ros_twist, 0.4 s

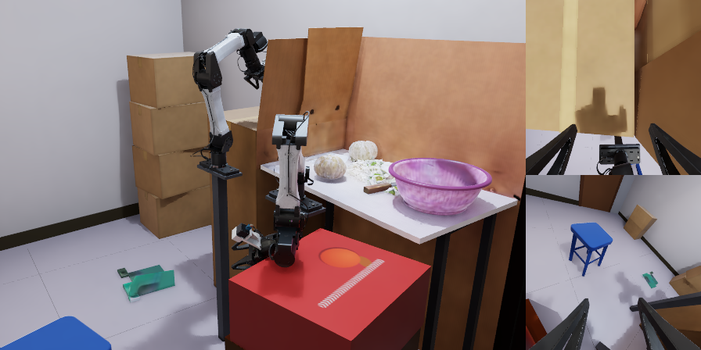R -289 -293 -74, -59 68 -42, 54 73 42, 66. L 270 273 314, 47 -2 -88, 1 -100 2, 95. Camera -991 -1301 598, 59 74 -32, 78 -62 0

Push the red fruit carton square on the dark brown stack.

right_twist: {linear: {x: 0.002, y: 0.058, z: -0.003}, angular: {x: 0.07, y: 0.00, z: 0.00}}
right_gripper: {position: 0.066}
left_twist: {linear: {x: 0.000, y: 0.000, z: 0.000}, angular: {x: 0.00, y: 0.00, z: 0.00}}
left_gripper: {position: 0.095}
